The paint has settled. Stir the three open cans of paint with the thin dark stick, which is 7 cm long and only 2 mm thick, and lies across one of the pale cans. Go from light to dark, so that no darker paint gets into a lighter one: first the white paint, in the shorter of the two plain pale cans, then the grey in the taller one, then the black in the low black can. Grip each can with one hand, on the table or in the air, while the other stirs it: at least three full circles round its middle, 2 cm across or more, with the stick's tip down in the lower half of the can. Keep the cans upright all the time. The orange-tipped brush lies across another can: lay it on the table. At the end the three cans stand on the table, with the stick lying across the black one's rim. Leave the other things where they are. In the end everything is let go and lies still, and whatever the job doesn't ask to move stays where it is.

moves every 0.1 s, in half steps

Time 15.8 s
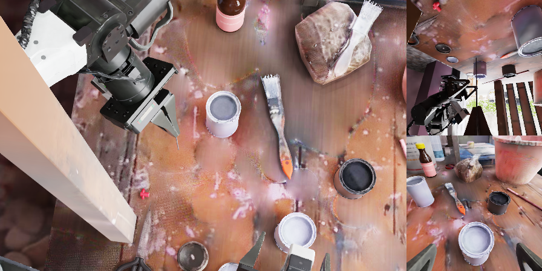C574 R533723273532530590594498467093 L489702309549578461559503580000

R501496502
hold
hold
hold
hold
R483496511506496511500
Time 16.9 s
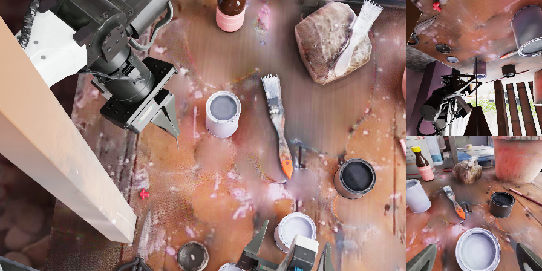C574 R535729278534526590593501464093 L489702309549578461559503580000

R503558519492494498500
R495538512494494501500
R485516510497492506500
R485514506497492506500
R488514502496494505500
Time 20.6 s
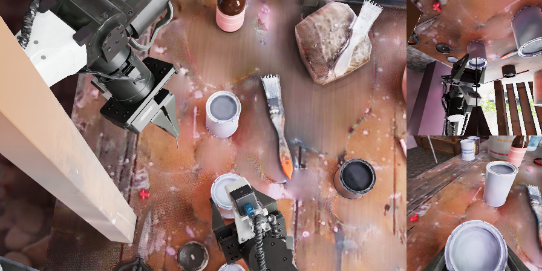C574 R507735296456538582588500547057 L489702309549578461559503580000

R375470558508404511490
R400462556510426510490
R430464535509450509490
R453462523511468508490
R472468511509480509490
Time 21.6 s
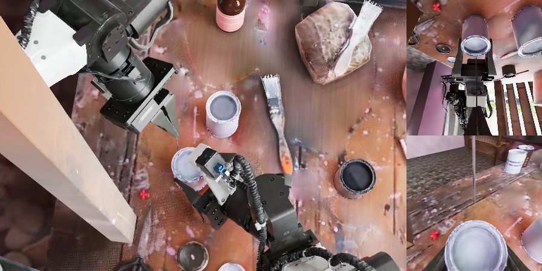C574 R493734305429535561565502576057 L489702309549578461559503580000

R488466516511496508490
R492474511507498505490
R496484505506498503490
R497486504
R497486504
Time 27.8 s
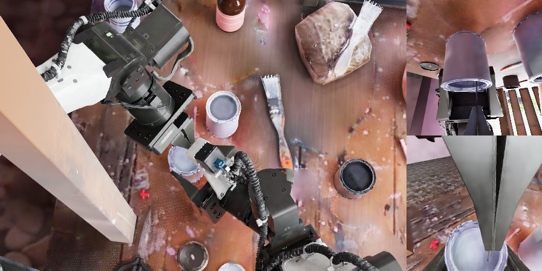C574 R492730306427530561564501577057 L494719308551579465560496580000

L438498511480484518500
L431500481470488525500
L450498458473498521500
L472496452477504517500
L504494461493510504500
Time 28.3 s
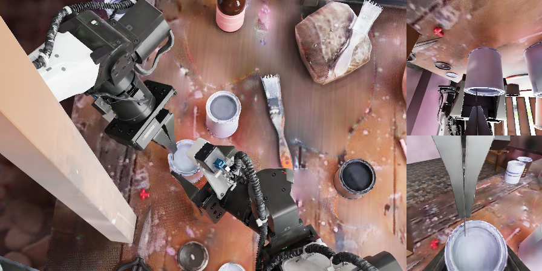C574 R492730306427530561564501577057 L487719307546579459556510582000

L531496470506516494500
L551494489517516484500
L560492515523512476500
L540490540522500477500
L520490550516494483500
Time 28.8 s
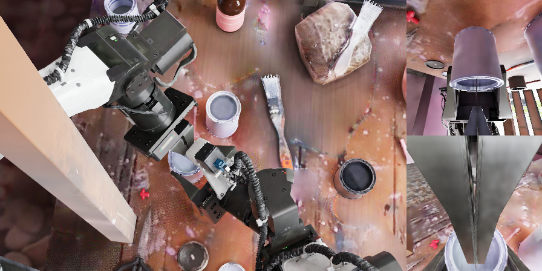C574 R492730306427530561564501577057 L495719305549579462563498578000

L484494543503488496500
L454498536490482507500
L438498511480484518500
L431498482470486525500
L451498460473496521500
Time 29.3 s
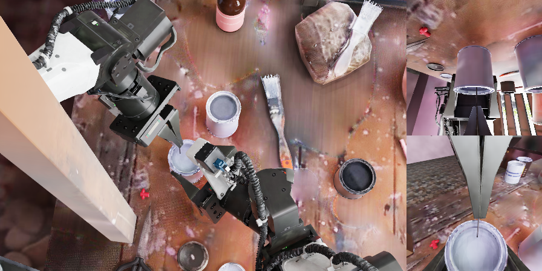C574 R492730306427530561564501577057 L488719309548579462556505583000

L472496452479504516500
L502496474495508503500
L526496493507508492500
L525496500509508491500
L519496506507504492500
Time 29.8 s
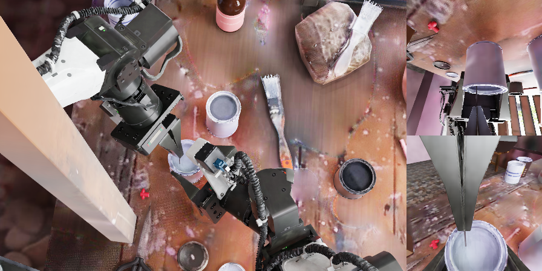C574 R492730306427530561564501577057 L490719306546579460559507581000

L508496507504502495500
L505496504
L504496503
L502496504
L501496502
L501496502
L501496502
L501496502
L501496502
L501496502
L501496502
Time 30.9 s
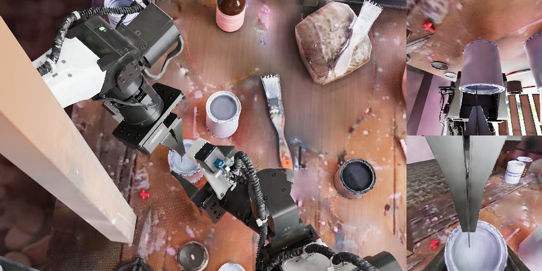C574 R492730306427530561564501577057 L490719306547579461559505581000

L503496501
L494488494496500502500
L486482487492500506500
L483450486490500507500
L480424484490500507500
L487408493495498503500
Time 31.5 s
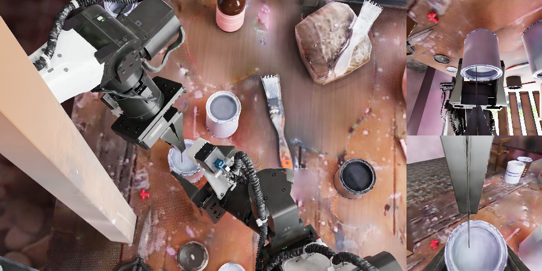C574 R492730306427530561564501577057 L490712306546579460559506580000

L490406498496498500500
R509494509501510502490 L504422520494492501500
R518488517504520503490 L516438543492488502500
R561484508505552504490 L537472573491484505500
R600480496504580507490 L550504593487480509500
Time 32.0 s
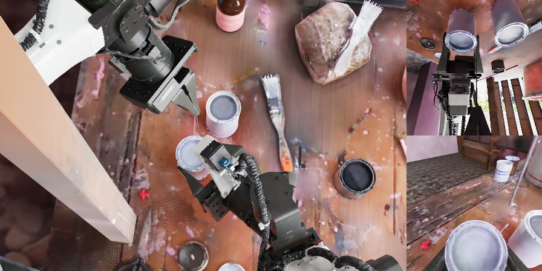C574 R497730307436532570574499568057 L497697317551579466557499582000

R639490455504606507490 L552520588490482507500
R655490428504622507490 L545524580495484503500
R664500403505628504490 L519526544493488504500
R674504397506632503490 L502528521492490506500
R660510405508620502490 L492528506490492507500
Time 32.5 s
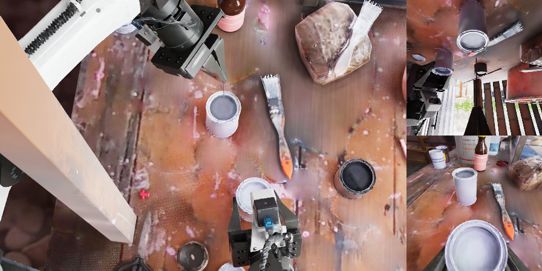C574 R521731290492533594600498509057 L506700328553579468553498585000

R645524406506608499490 L490528503492492506500
R604522431507580501490 L490526503492494506500
R569518451507558501490 L491524505492494506500
R547520470505536497490 L492516506495494503500
R531526481502524495490 L492516506495494503500
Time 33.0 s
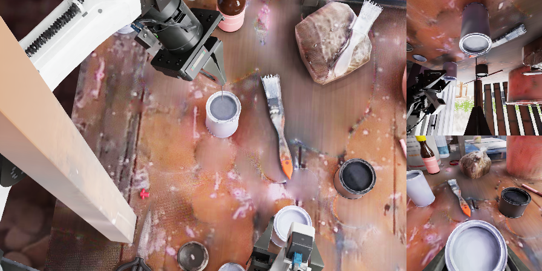C574 R534732281526530592596504471057 L505702328552579467553500585000

R521528484500514491490 L494516506495494503500
R517530486495510487490 L494510506496494502500
R513522486497506486490 L497506504
R512516489498506488490 L500504500
R510516490498506488490
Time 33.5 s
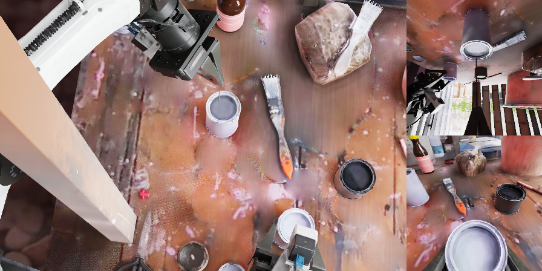C574 R535734281529530591595504468057 L504704329552579467551503586000

R510514490498504488490
R510514490498504488490
R509512491497504490490
R506506494499504494490
R505504497 L499496498
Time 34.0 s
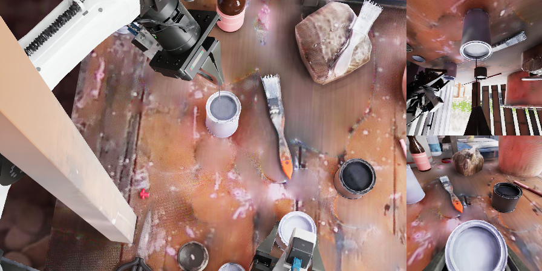C574 R536736280532529590594500466057 L504704329552579467550503586000

R504504498 L499496498
R504504498 L499496498
L499496498
L500494500
L500494500
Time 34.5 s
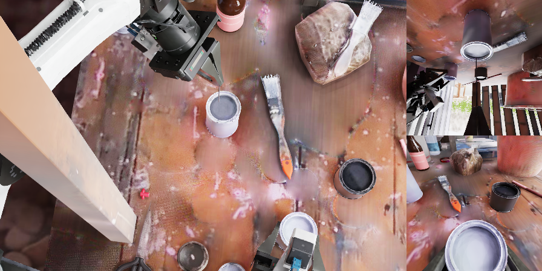C574 R536736280533529590594499466057 L504704329552579467550503586000

L500494500
R500500500500500500538 L500494500
R500500500500500500538 L500494500
R500502500498498501524 L500494500
L500494500
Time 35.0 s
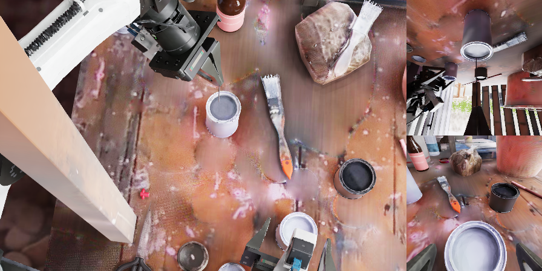C574 R536736280534529590594498465093 L504704329552579467550503586000

L500494500
L500494500
R504508495495500496500 L500494500
R512512489492502493500 L500494500
R522504473488504486500 L500494500
R529490457485506481500 L500494500
R489444472497496495500 L500496500
R452408492509488509500 L500496500
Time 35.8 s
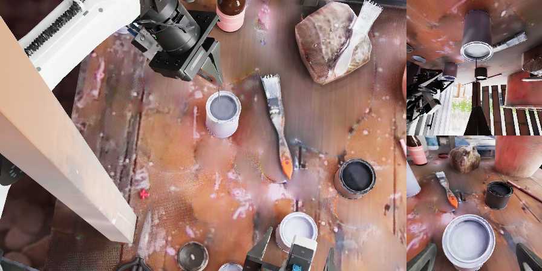C574 R535732276532531589594495468093 L504704329552579467550503586000

R426404531516478512500 L500496500
R417416561517470507500
R419448591512466496500
R417460617510462493500
R411462634511460494500
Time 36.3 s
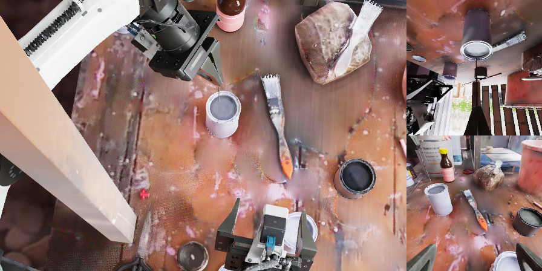C574 R523722289519527594598497481093 L504704329552579467550503586000

R402454639512456498500
R405448632515460503500
R414446623517464507500
R435464599515474508500
R454482579514480506500
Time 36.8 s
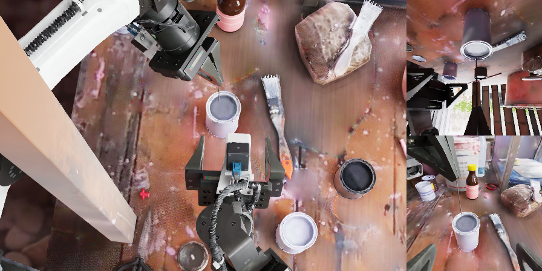C574 R510718313504523597600498496093 L504704329552579467550503586000

R472502554509486504500
R485510540508490502500
R490502528506492503500
R489494522507494505500
R490482519510494506500
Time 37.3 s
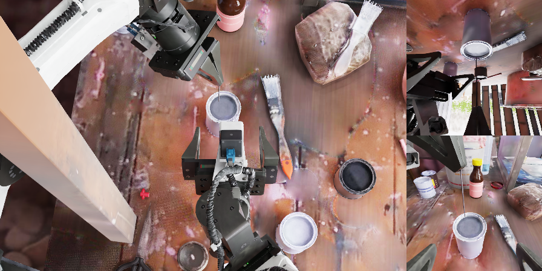C574 R509722317502524597600497499093 L504704329552579467550503586000

R489480517510496506500
R491482516507496505500
R492482515507496505500
R493484513507496505500
R494488510506496503500
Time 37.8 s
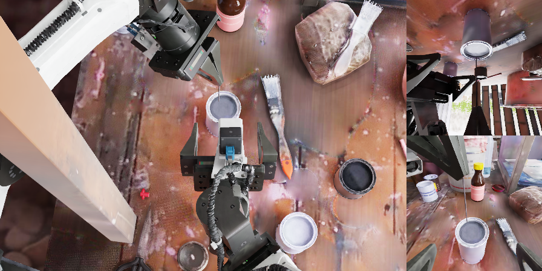C574 R508721318501522598600498499093 L504704329552579467550503586000

R495492507504496503500
R496494505
R497496504
hold
hold
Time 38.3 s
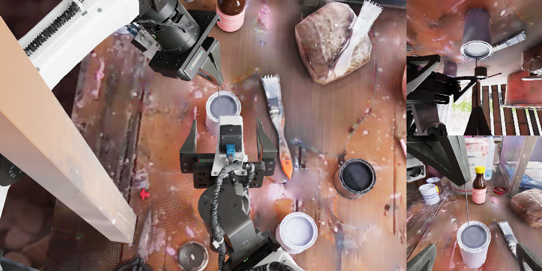C574 R508720319499520598600499501093 L504704329552579467550503586000

hold
hold
R498500505504500503500
R494498510507498505500
R493526524506498503500
R493550538
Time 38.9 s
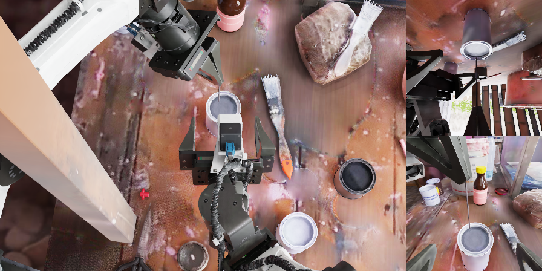C574 R507723322499518598600500501093 L504704329552579467550503586000

R496572543500500500500
R498578539497500499500
R496548527
R495524516501500502500
R497502506
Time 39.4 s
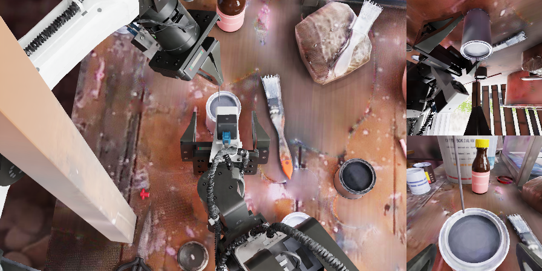C574 R507736328500521598600499500093 L504704329552579467550503586000

R496496502
hold
hold
hold
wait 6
R499502498500500500460 L507502505504500498500
